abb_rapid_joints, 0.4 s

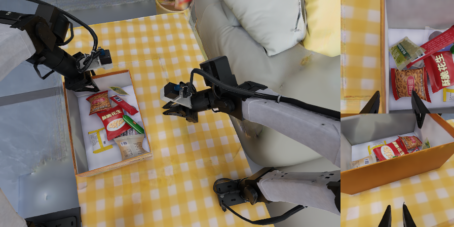R joints 18 88 45 -15 -45 -48, 278 -93 103, 13 80 -59, 99 -17 -1, 14. L joints -16 126 108 -67 24 65, 412 120 87, -3 -39 -92, -99 -11 8, 41. Camera 90 -17 612, 32 -15 -93, -19 -98 9
T_ROB_R: MoveAbsJ [17.9,88.1,45.0,-15.4,-45.5,-47.9], vmax, fine, tool0;
T_ROB_R: g_MoveTo 13.7;
T_ROB_L: MoveAbsJ [-16.2,126.5,107.7,-66.6,23.5,65.5], vmax, fine, tool0;
T_ROB_L: g_MoveTo 41.0;

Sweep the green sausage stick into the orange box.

T_ROB_R: g_MoveTo 13.1;
T_ROB_L: MoveAbsJ [-10.7,118.9,111.7,-75.7,24.6,71.7], vmax, fine, tool0;
T_ROB_L: g_MoveTo 41.3;
